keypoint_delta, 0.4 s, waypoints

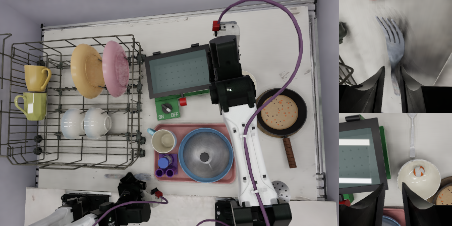R 26 693 188, -5 82 57, 100 4 3, 26. L -319 858 -183, 8 89 44, 0 44 -90, 21. Camera 876, -19 98 8, 98 19 0

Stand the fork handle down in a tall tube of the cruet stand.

R538528556494488514503485519 L498502499502491519502510481
